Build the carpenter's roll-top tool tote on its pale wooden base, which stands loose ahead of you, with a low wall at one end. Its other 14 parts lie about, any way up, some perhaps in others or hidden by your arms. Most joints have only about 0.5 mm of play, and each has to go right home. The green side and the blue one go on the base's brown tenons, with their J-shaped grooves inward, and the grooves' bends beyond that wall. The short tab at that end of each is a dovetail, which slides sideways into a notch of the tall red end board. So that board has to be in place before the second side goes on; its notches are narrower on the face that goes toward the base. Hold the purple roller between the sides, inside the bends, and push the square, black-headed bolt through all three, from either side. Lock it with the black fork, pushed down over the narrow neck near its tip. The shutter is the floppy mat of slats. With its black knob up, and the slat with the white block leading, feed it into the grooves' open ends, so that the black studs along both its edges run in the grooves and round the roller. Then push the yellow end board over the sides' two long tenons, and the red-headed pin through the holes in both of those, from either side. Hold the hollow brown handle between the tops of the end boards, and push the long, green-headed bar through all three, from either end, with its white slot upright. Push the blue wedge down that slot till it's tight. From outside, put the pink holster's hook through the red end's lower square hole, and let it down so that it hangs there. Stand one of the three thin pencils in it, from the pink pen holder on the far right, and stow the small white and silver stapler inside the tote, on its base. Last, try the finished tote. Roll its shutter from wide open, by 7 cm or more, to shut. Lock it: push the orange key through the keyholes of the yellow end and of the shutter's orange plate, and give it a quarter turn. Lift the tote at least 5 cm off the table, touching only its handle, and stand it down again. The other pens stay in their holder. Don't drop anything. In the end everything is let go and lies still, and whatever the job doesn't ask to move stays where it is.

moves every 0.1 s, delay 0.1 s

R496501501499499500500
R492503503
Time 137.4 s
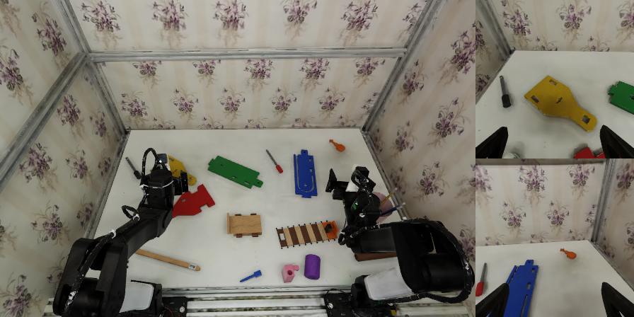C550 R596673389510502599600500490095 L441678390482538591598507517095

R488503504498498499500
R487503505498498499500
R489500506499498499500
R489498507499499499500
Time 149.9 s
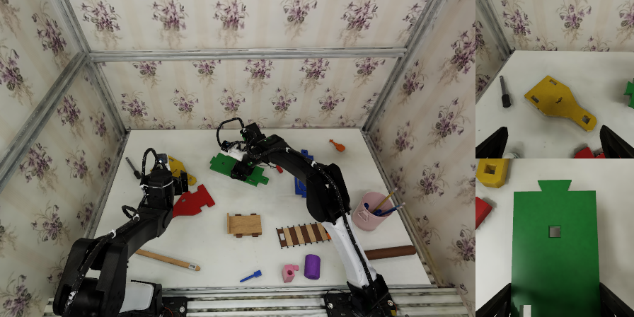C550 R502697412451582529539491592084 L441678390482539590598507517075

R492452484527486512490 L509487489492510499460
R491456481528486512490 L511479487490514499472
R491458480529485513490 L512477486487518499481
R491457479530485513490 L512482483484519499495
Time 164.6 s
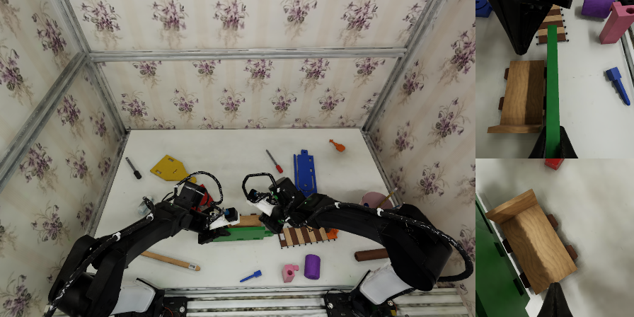C550 R522699357450583526547500588000 L496695342571570506505503400011

L499511496
L499509496
L499510496
L499510495
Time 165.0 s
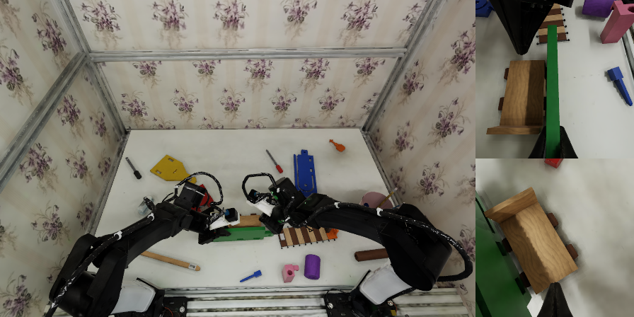C550 R522700357450583526547500588000 L496695342571570506505503400011

L499509496
L499505498
hold
hold
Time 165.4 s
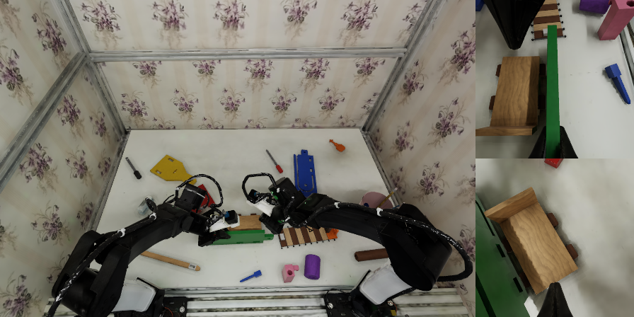C550 R522700357450583526547500588000 L496697341571570504504501400011

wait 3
R496502502
R492505504
R489508505
R488509506501500502500
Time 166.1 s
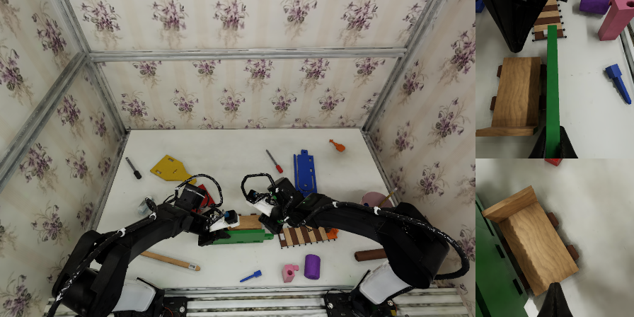C550 R522701357451584525546501589000 L496697341571570504504501400011

R488507507502500502500
R488506508502501503500
R490506507502501502500
R493505506502501502500
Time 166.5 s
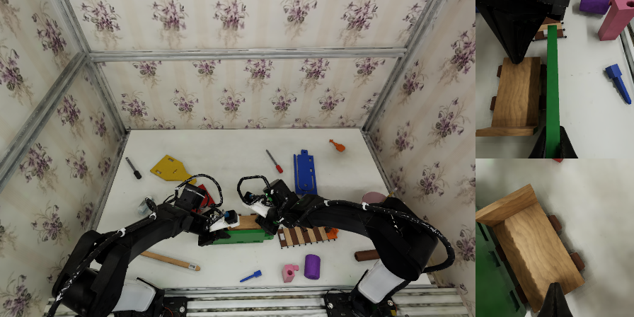C550 R519705358451584524546501589000 L496697341571570504504501400011

R495504505502501502500
R496504504502501502500
R499505502
R501508499500501500500
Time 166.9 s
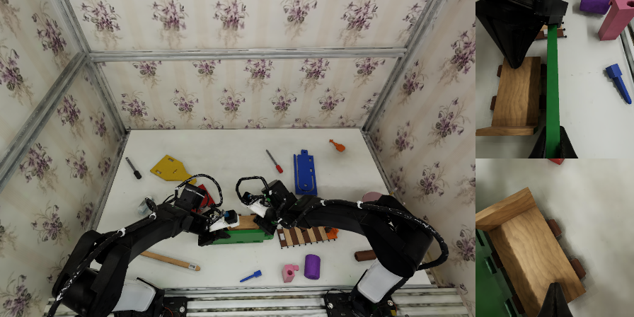C550 R518706359450583525545501589000 L496697341571570504504501400011

R503509497499501499500
R505511496498501498500
R505510496
R505510496
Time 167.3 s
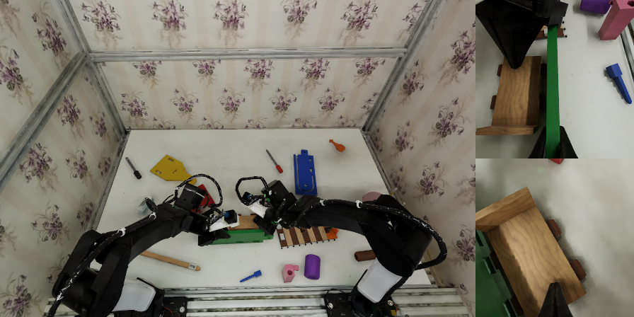C550 R518706359450583525545501589000 L495697341571570504505501400011

R505510496
R505510496
R505510496
R505510496
R504509496
R505509496
R505509496
R505509496
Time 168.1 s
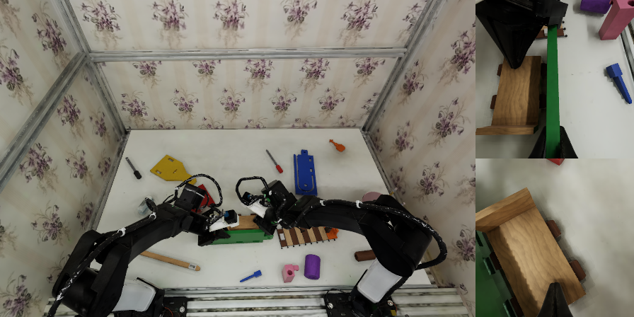C550 R518706359450583525545501589000 L495697342571570504505501400011

R505509496
R505509496498501498500
R505509496498501498500
R505509495498501498500 L499500504
R505509495498501498500 L499500508
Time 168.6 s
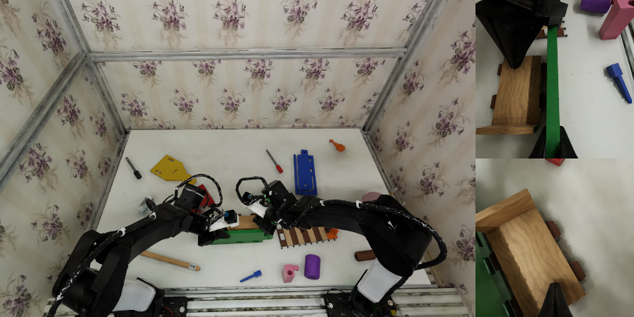C550 R518706359449582526545500589000 L495697342571570504505501400011

R505509495498501497500 L500499514502500500490
R506509495497501497500 L500497518504499500490
R506509495497501497500 L501496521506499500490
R506509495497501497500 L501496522507498500490
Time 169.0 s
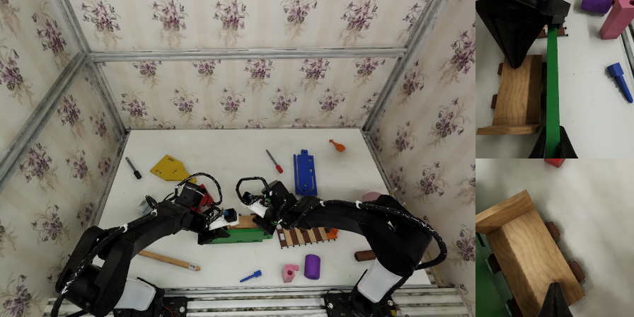C550 R517706359449582526546501589000 L495698343571570503504500400011

R506509495498500497500 L500496518506498500490
R506509494497500497500 L500495519507499500490
R506509494497500497500 L500495521507499500490
R506509494497500496500 L500495520506499500490
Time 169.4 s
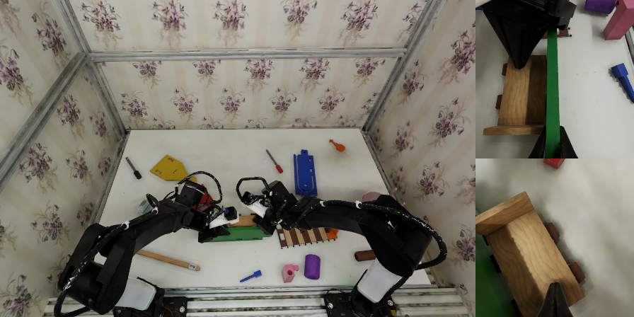C550 R517706359448581527546500589000 L495698345571570503505500400011

R506509494497500496500 L499494518506499500490
R506509494497500496500 L499495514506499500490
R506509494497500496500 L499495513506499500490
R506509493497499496500 L499496513506499500490
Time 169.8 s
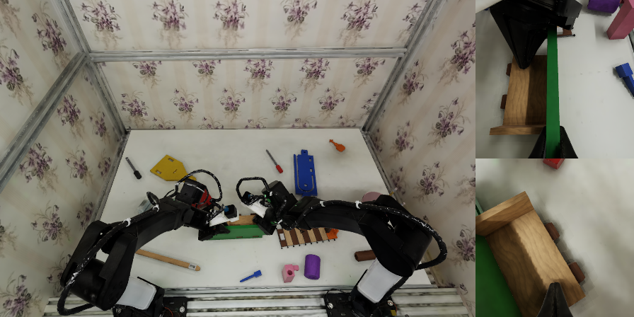C550 R517706359449581527547500588000 L495698346571570504505501400011

R505508493497499497500 L499496513506499500490
R505508494497499497500 L500497513506499500490
R505508494497499497500 L501497512505499500490
R506508494497499496500 L501496512506499500490
R506509494497500496500 L500495513506499500490
R506508494497500496500 L500496513506499500490
R505508494497500497500 L500495513506499500490
R505508494497499497500 L500495513506499500490
R505508494497499497500 L500496513506499500490
R505508494497499497500 L500496512506499500490
R506508494497500497500 L500496512506499500490
R506508494497500496500 L500496512505499500490
R506509494497500496500 L500496512505499500490
R506508494497499496500 L500496512505499500490
R505508494497499497500 L501496511505499500490
R505508494497499497500 L501496509504499500490
R505508493497499497500 L501496509504498500490
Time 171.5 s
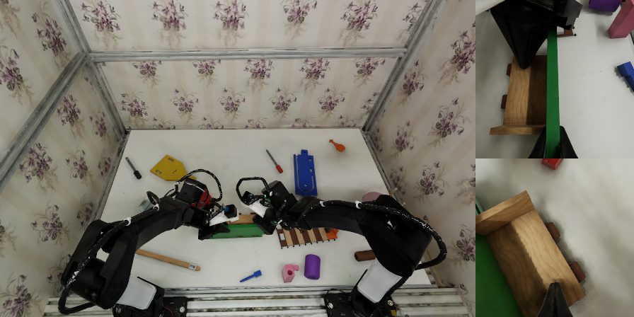C550 R517706360449581528547499588000 L495698347571571504504502400011

R505508493497499497500 L501496508503498500490
R505507493497499497500 L501496508503498500490
R505507493496499497500 L501496508503499500490
R505507492496499497500 L501497506503499499490
R505507492496499497500 L501497506
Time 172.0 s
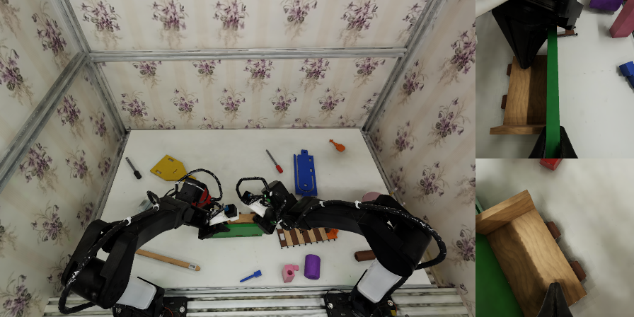C550 R517706360449581529547499588000 L495698347570571505504503400011

R505508492496499497500 L501497506
R505508492496499497500 L501497505
R505507492496499497500 L501497505
R505508491496499497500 L501497505
R504508490495498498500 L501497504
R504508489495498498500 L501497503
